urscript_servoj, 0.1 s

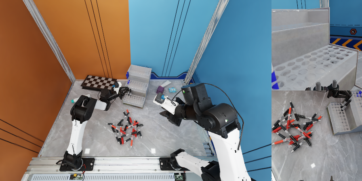R joints 25 62 107 -92 -14 -36, 156 -185 394, 48 49 -73, 85 -48 24, 28. L joints -19 134 74 72 42 -4, 506 11 157, 47 -87 11, -87 -48 -6, 14. Camera -126 -55 878, 65 0 -76, 0 -100 0
servoj([0.4416, 1.0837, 1.8664, -1.6096, -0.2385, -0.6209]) # right
rq_move(181) # right
servoj([-0.3370, 2.3362, 1.3000, 1.2520, 0.7358, -0.0688]) # left
rq_move(219) # left

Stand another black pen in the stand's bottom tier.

servoj([-0.3377, 2.3392, 1.3019, 1.2202, 0.7358, -0.0658]) # left
rq_move(255) # left
